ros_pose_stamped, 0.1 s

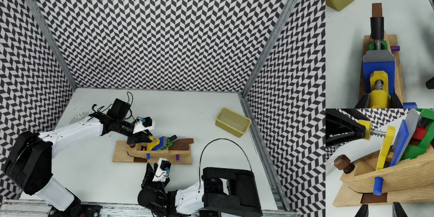R 180 1 88, 93 27 -24, 13 -87 -47, 29. L 283 18 149, 1 -80 -60, -100 0 -2, 25. Camera -110 -51 817, 65 2 -76, 4 -100 1
right_pose: {position: {x: 0.1804, y: 0.0007, z: 0.0876}, orientation: {x: -0.782, y: 0.086, z: -0.570, w: 0.235}}
right_gripper: {position: 0.0287}
left_pose: {position: {x: 0.2834, y: 0.0178, z: 0.1493}, orientation: {x: 0.629, y: -0.636, z: 0.324, w: 0.309}}
left_gripper: {position: 0.0255}

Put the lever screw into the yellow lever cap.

right_pose: {position: {x: 0.1804, y: 0.0005, z: 0.0874}, orientation: {x: -0.782, y: 0.086, z: -0.570, w: 0.235}}
right_gripper: {position: 0.0297}
left_pose: {position: {x: 0.2833, y: 0.0210, z: 0.1434}, orientation: {x: 0.637, y: -0.633, z: 0.314, w: 0.307}}
left_gripper: {position: 0.0149}
